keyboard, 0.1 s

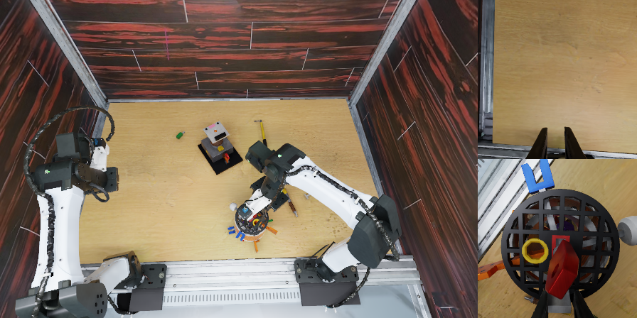R 83 782 281, -18 97 -18, -67 1 74, 22. L -362 706 327, -4 93 37, 99 0 11, 19. Camera 936, 1 86 50, 100 -1 0

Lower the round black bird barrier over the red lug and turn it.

R> a1 w1 q2 x1
